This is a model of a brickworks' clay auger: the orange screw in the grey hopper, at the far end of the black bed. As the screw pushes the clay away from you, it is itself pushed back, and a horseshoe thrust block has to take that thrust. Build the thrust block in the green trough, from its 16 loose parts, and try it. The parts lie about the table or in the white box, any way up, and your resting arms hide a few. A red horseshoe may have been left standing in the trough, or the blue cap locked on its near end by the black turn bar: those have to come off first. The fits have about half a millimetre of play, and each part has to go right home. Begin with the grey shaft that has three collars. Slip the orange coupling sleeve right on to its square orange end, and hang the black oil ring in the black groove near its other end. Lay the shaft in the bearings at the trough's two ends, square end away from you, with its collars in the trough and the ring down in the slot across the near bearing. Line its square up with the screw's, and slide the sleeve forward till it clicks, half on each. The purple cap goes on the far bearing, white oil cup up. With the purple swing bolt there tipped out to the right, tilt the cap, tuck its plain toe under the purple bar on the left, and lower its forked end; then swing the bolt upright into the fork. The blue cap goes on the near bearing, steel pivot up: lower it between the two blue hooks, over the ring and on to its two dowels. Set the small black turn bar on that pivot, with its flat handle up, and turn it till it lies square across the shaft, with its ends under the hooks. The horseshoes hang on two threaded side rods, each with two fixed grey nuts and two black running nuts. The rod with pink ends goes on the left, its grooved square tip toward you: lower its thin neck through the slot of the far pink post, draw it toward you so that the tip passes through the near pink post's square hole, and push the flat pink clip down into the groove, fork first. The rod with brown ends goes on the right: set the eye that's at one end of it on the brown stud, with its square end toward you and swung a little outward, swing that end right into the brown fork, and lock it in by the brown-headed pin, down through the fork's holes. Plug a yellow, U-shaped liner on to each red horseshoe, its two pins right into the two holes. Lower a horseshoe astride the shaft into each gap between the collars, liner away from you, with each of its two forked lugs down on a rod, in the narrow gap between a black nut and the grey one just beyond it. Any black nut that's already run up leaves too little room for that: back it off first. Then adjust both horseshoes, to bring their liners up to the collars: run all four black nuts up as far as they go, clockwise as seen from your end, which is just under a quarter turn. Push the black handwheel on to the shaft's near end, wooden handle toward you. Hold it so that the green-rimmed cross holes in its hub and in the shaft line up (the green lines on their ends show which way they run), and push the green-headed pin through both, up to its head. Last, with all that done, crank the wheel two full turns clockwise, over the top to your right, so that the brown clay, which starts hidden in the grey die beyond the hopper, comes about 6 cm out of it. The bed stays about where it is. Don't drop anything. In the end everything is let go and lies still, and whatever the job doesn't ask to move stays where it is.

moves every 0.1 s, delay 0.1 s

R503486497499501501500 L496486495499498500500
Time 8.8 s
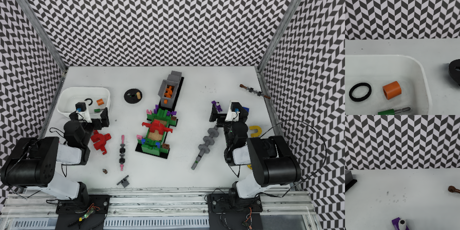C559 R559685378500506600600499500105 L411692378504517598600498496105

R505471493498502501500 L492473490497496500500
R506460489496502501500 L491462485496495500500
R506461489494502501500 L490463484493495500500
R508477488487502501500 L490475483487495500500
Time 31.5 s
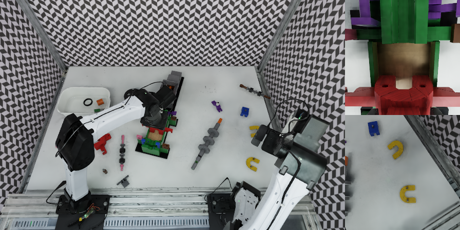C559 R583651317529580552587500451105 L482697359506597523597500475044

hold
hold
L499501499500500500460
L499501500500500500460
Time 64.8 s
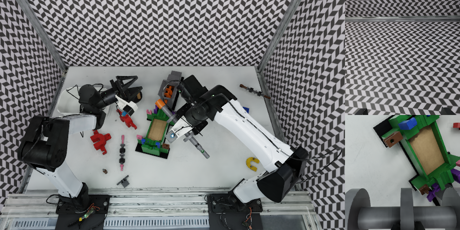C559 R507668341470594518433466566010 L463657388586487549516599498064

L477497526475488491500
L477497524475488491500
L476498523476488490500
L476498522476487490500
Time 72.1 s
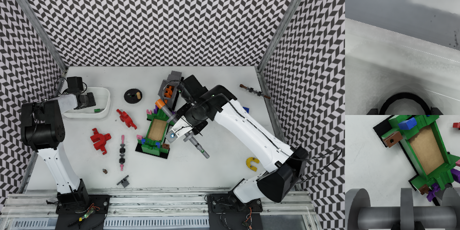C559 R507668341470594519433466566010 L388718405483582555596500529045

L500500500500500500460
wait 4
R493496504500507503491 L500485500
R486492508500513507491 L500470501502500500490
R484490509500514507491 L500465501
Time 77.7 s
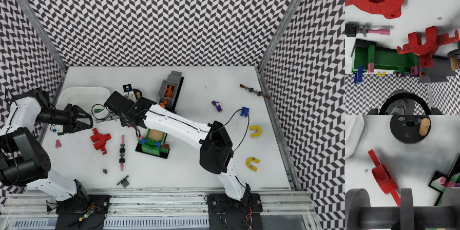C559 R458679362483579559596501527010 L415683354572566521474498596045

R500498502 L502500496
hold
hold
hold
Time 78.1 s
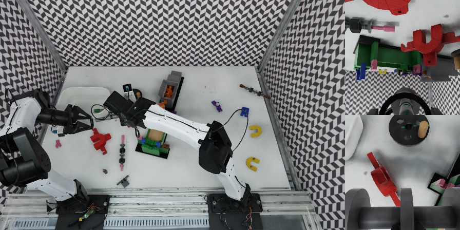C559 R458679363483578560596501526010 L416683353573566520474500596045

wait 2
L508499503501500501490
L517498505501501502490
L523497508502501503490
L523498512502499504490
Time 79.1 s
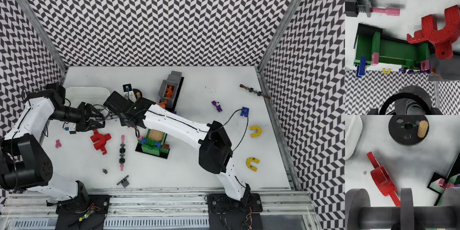C559 R458679363483578560596500526010 L429682354572567516477502597045

L505504512503497504490
L504504510503497504490
L504503510503498503490
L503502510503498503490
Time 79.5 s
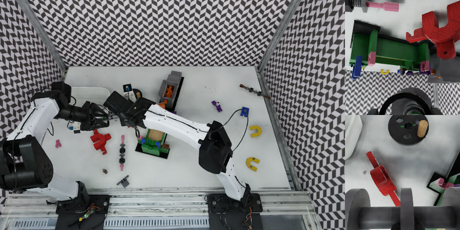C559 R458679363483578560596500526010 L432682356572568517476502597045

L504503510503498502490
L504503510503499502490
L503503510503499502490
L501501509503499502490
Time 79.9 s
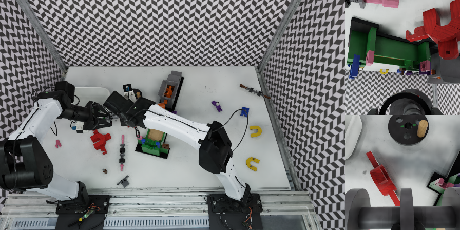C559 R458679363483578560596500526010 L435683356572567516476503597045

L498502509503499502490
L497502508503499503490
L497502508503499503490
L497502508503499503490
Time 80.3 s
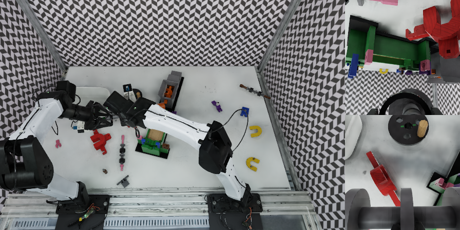C559 R458679363483578560596500526010 L435683357572567516475503597045

L497502508503499503490
L497502506503499502490
L498501505
L498501503
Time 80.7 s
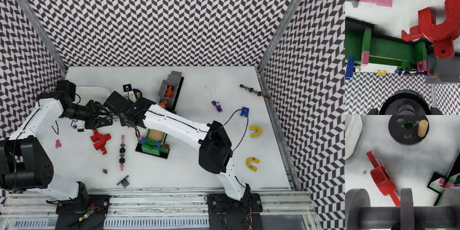C559 R458679363483578560596501527010 L435683358571568519474500597045

hold
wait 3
L501503499
L502505499499500500490
L503506499
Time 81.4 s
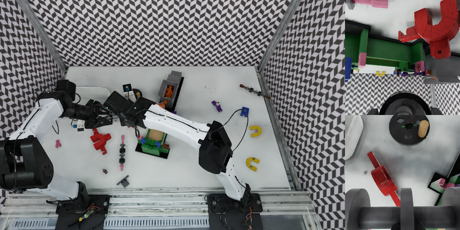C559 R458679363483578560596501527010 L434684358570568519474500597045

L504505500
L505504500
L506503501
L503502500
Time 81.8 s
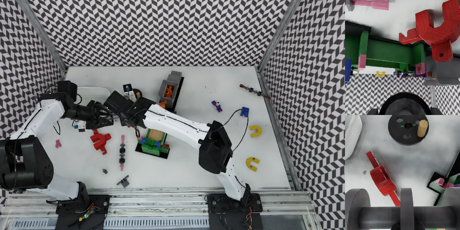C559 R459679363484579560596500526010 L435685359571568519474500597045

R498499500 L500502499
R497499500 L500501498
R497499500 L500501498
R497499500 L500501498
R498499500 L500501498
R498500500 L500501498
R498499500 L500501498
R498499500 L500501498
R498499500 L500501498
R498499500 L500501498
R498499500
R498499500
R498499500
R498499500
R498499500
R498499500
R498499500
R498499500
R499499500
R499499500
R499498500
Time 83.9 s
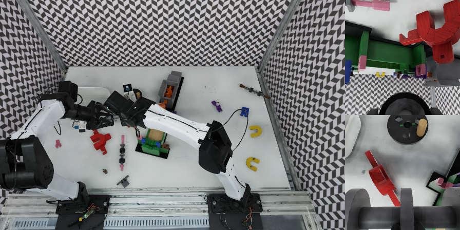C559 R458679363484579559596500526010 L435685358570569519474500597045

R499498500
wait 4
L500500500500500500522
L500500500500500500522
L500500500500500500520
R506503499 L500499502
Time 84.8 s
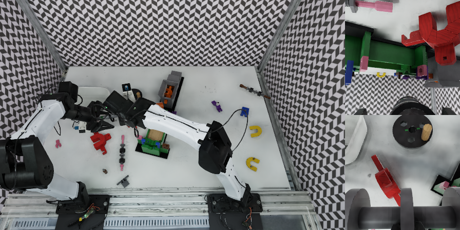C559 R456678363480577561596503527010 L435685358570569518474502597065

R509505499498501496491 L500498503
R509505499498500496491 L500498503
R508505499498500496491 L500498503
R508505499498500497491 L500498503
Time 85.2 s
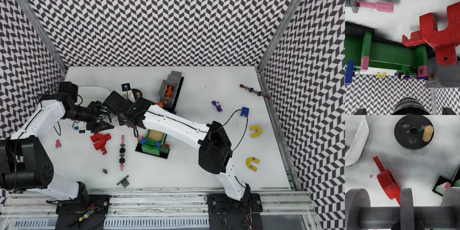C559 R456678363480577561596503527010 L435685358570569518474502597066

R508504499499500497491 L500498503
R506504499499500497491 L500498503
R505504498 L500498503
R505503499 L500499503
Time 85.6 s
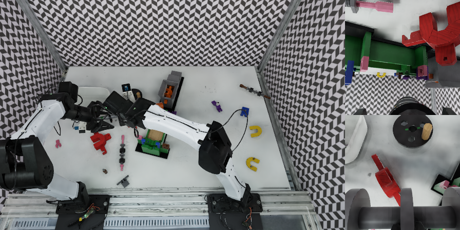C559 R457678363482578560596502527010 L435685358570569518474501597066

R503502500 L500499502
R502501500 L500499502
hold
hold
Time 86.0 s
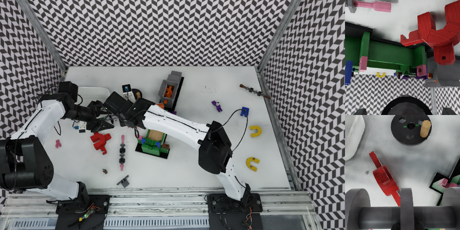C559 R457679362483578560596501527010 L435685358570569519474500597066

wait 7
R501499500
hold
hold
R500497501
R499496501
R499496500
R499496500
R500496501
R500497501
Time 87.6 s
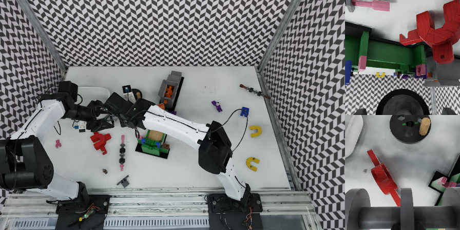C559 R458680362483578560596500527010 L435685358570569519474500597066

R505493501500499501491
R510489500499498501491
R516484499498497501491
R520483499498496500491
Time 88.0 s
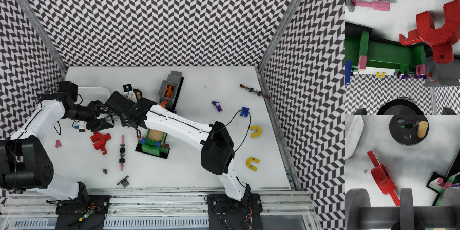C559 R460676362482578560596501528010 L435685358570569519474500597066

R521485497497495499491
R521489495496494498491
R520492494495493497491
R520494494494493496491
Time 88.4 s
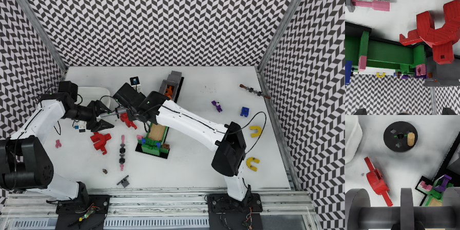C559 R467667363479577561595502531010 L435685358570569519474500597066

R520494494494492496491
R520493493494492496491
R520493493495491497491
R520493492495490497491
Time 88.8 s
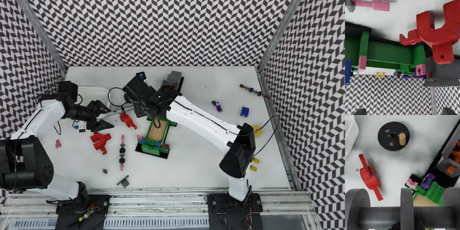C559 R475661363477578559593500536010 L435685358570569519474500597066

R519490493495490497491
R517487494495490498491
R516488494495489498491
R516486494495488498491
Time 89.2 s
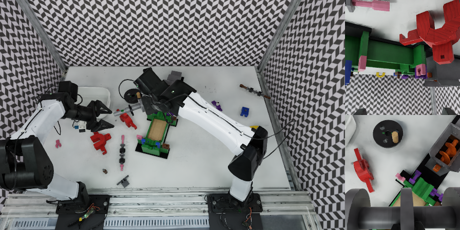C559 R483657363476580556591498542010 L435685358570569519474500597066

R516484493496488499491
R516483493496487499491
R516484492495486499491
R516485492495486498491
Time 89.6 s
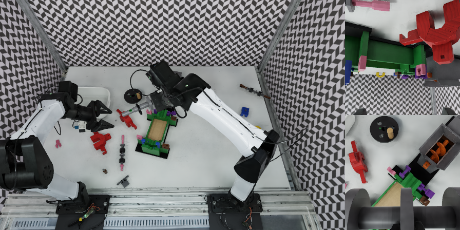C559 R490651362474581553587496549010 L435685358570569519474500597066

R516487492494484497491
R516489490494483497491
R515496492492480496491
R514503492490477494491
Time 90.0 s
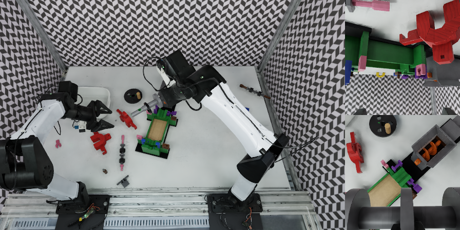C559 R498646363472583549581493558010 L435685358570569519474500597066

R510510491489474494491
R504517490488471493491
R493532490486470493491
R485541491486470493491
